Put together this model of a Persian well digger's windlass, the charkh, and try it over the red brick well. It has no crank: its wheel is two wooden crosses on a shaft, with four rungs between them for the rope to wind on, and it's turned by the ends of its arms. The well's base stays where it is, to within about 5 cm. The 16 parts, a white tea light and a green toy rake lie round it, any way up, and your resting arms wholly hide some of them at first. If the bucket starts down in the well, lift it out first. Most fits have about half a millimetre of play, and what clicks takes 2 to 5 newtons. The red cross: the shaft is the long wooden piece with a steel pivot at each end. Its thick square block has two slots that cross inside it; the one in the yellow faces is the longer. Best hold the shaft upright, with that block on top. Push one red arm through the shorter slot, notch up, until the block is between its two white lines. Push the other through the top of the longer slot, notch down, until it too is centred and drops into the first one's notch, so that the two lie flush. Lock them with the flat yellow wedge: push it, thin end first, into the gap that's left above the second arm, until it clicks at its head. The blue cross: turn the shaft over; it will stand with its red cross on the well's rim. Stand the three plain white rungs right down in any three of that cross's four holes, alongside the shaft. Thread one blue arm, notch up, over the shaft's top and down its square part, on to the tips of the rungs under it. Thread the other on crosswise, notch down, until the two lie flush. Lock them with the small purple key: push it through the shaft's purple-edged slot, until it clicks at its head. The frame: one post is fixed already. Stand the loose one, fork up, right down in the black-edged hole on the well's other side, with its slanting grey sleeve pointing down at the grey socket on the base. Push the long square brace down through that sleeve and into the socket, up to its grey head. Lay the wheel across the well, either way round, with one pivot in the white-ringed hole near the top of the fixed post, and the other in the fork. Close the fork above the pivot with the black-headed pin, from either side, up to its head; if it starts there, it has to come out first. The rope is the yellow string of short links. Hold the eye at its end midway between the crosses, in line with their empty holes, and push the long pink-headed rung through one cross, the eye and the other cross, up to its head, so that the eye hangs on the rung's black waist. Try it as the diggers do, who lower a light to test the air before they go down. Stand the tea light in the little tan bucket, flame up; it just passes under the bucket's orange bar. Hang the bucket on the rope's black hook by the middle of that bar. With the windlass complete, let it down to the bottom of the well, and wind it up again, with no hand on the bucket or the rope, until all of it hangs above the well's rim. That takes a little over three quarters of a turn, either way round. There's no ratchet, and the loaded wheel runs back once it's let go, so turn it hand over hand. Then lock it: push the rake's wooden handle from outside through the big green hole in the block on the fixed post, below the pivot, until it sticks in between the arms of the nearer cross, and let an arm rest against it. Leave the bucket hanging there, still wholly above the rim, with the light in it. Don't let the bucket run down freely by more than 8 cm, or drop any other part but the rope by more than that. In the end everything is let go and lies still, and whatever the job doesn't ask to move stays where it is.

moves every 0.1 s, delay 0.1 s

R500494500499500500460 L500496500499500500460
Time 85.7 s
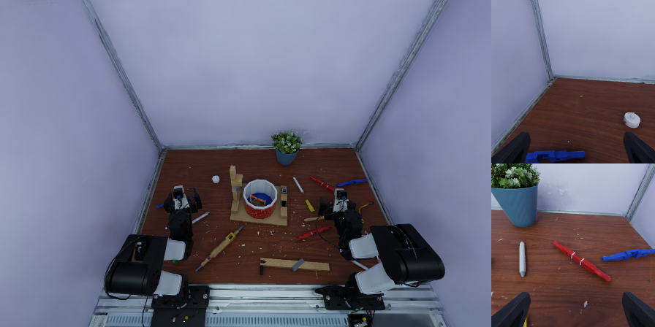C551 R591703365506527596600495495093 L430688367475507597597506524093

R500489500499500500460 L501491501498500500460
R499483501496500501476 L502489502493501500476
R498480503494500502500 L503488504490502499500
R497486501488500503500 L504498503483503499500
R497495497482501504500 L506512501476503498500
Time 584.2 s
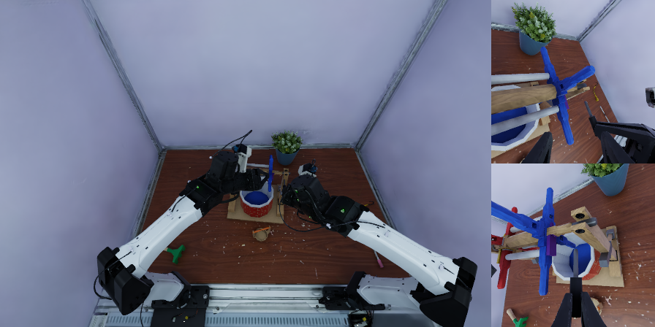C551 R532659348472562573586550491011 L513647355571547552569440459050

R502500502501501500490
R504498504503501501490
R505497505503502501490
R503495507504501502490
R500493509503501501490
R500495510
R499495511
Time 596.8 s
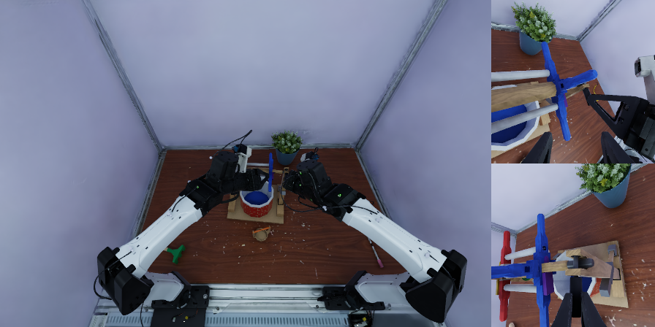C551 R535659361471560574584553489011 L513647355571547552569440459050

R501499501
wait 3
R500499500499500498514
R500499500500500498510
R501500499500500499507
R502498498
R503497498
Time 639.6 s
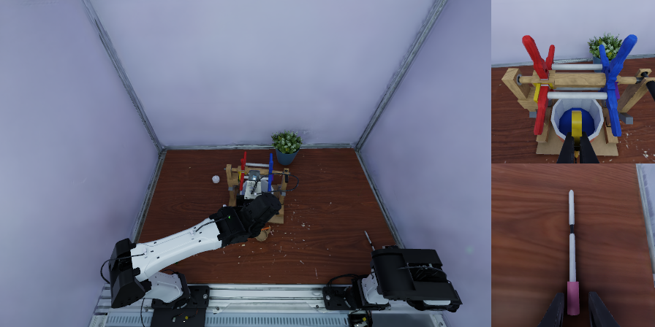C551 R628724303504572569599489506027 L506655348509541591600500490007

R498500501
hold
hold
hold
R500499501500499499473
R500500500500499499473
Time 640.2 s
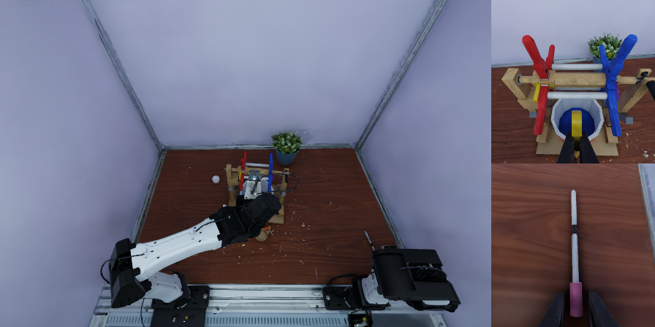C551 R627724303504572569599489506019 L506655348509541591600500490007

R500500500500500500490
R500500500500500500490
R500499500500500499490
R499490500500500501490
R497481499
R499474499
R502471499500500500490
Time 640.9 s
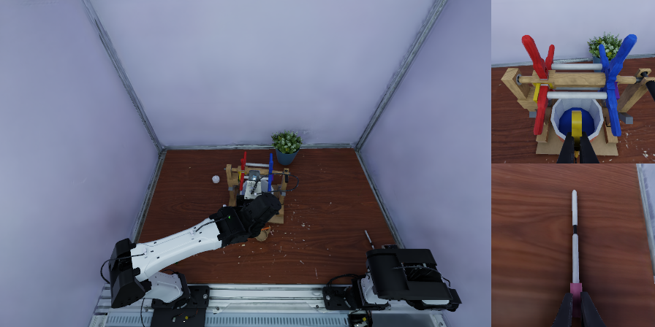C551 R627721303504572569599488506011 L506655348509541591599500490007

R501480500
R498489500
R497495500500500503490
R499496500
R501496500
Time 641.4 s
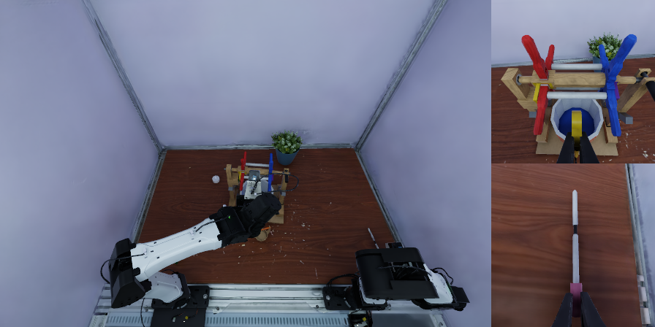C551 R627716303504572569599488506011 L506655348509541591599500490007

R502496499
R502497499
R502498500
hold
hold
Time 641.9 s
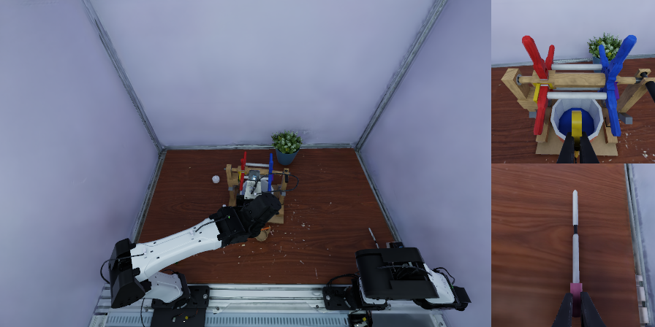C551 R627715303504572569599489506011 L506655348509541591599500490007

hold
R496490504500498500490
R492480508500497500490
R482471517501493499490
R473469523502490501490
R465465531504485502490
R462460534505483503490
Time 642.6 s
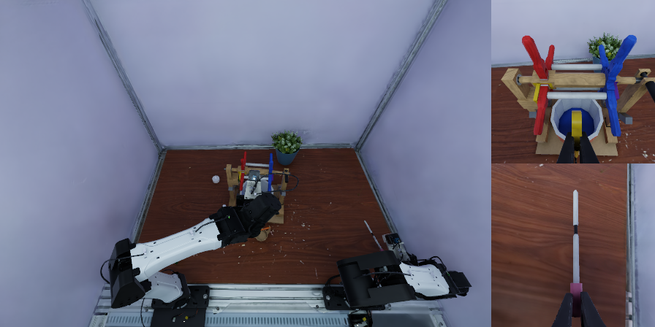C551 R623706309500571570597482518011 L506655348509541591599500490007

R465453536507482503490
R468449535507482503490
R471446534506482503490
R473445533506482502490
R474446533504482503490
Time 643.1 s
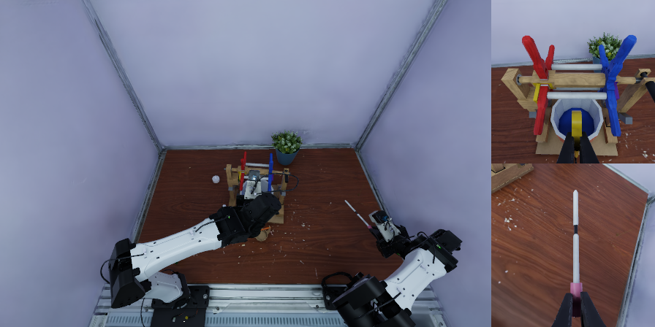C551 R609685325479566572585476547011 L506655348509541591599500490007

R476447533503481503490
R475449534502480503490
R474452535501479503490
R471459535499478502490
R469463535498478502490
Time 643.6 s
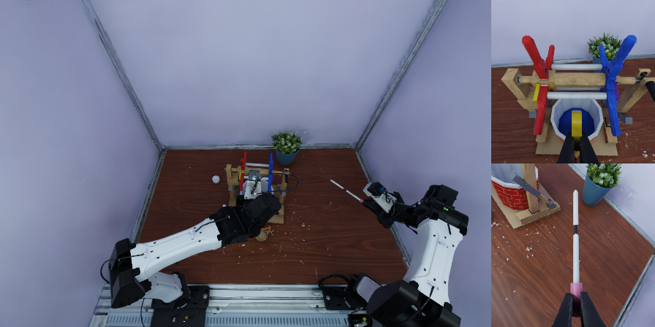C551 R598663340456563564566475570011 L506655348509541591599500490007

R469474532496480501490
R470483529495481501490
R475490522495485500490
R474496521495485499490
R471499521495485498490
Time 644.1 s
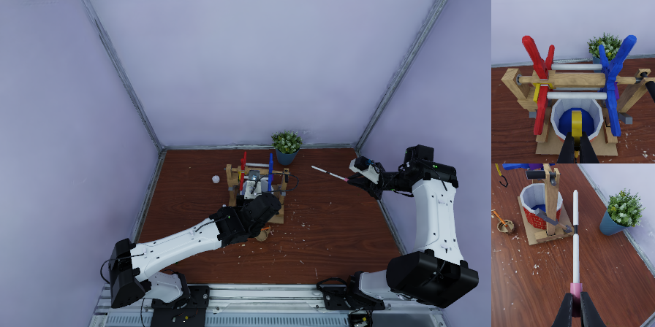C551 R585652353439564546544479587011 L506655348509541591599500490007

R473501521496486498490
R472506520495486497490
R473509517494487496490
R476510513495489496490
R480511509495492496490
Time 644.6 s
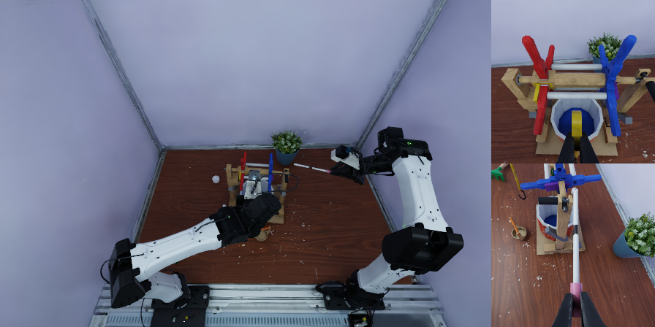C551 R571651361431566528524484596011 L506655348509541591599500490007

R485511507496494496490
R487510507497495496490
R490510507497496496490
R492510506497498496490
R494508505498499496490
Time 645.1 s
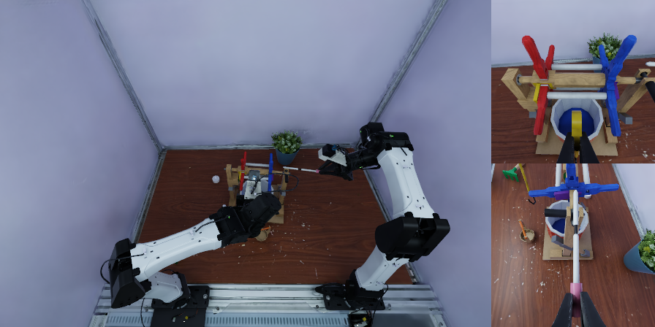C551 R563653363429568518514489598011 L506655348509541591599500490007

R494508504498499497490
R495508505498500497490
R495508506498500497490
R495508506498500497490
R498507506499501497490
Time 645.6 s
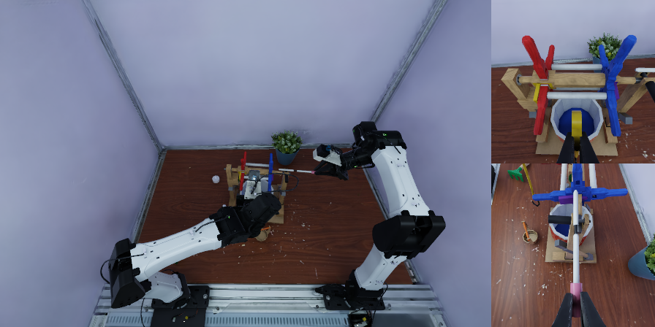C551 R559653363429569515511490599011 L506655348509541591599500490007

R501507506499501497490
R503507506499502498490
R503507506
R503507506
R503507506
R503507505
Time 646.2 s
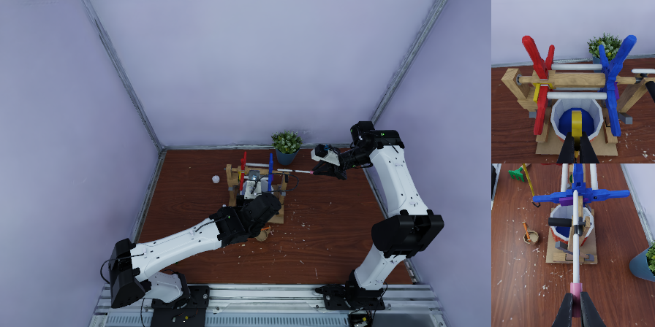C551 R559654363430570514511491599011 L506655348509541591599500490007

R502506504
R502504503
R501502502
R501502501
hold
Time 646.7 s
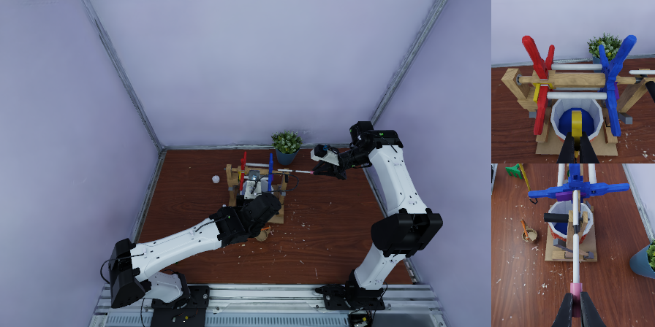C551 R559655364431571514512492599011 L506655348509541591599500490007

hold
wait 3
R496498500
R493496501502500500490
R492496501
R491496501
